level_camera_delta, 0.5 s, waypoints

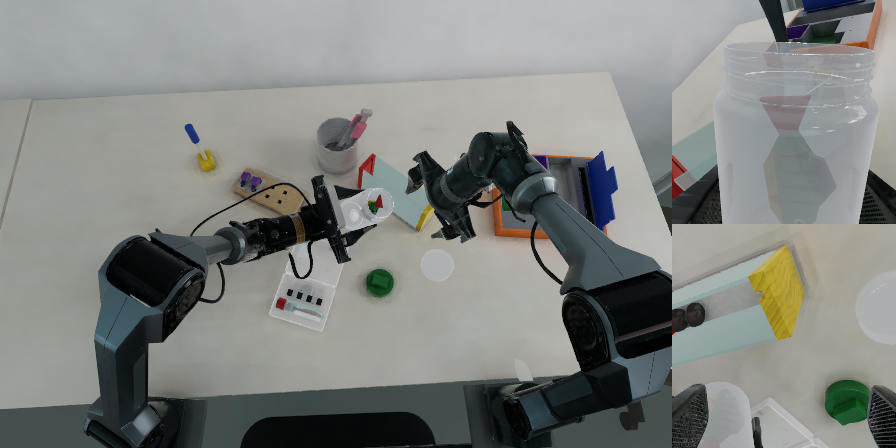R 157 727 332, -25 97 6, 46 18 -87, 87. L 46 764 351, 87 30 40, 29 34 -90, 63. Camera 860, -1 92 39, 100 1 0

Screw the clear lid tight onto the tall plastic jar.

R539574437499445471501 L500500500500500500460
